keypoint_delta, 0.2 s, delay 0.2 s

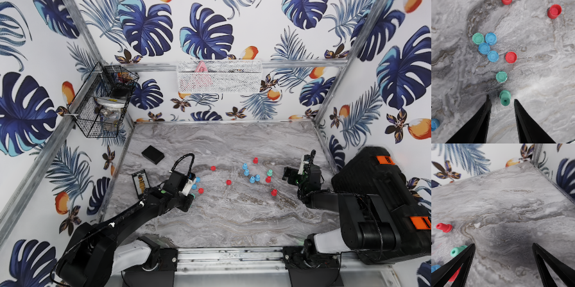R 366 817 487, 7 57 82, 97 15 -19, 93. L -143 819 353, 19 91 38, 88 1 -47, 40. Camera 881, -1 77 63, 100 2 0

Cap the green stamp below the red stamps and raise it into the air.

R500500500 L502516500500500500500500500
